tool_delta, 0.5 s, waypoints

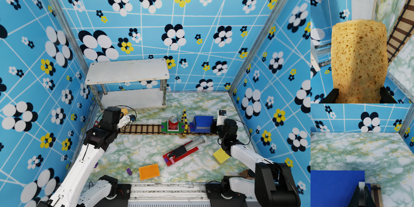R 370 765 485, 2 43 90, 100 0 -2, 9. L -236 620 412, -27 58 76, 14 81 -57, 55. Camera 894, -1 77 64, 100 1 0

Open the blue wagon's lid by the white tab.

R512507489483495475494 L500500500500500500489
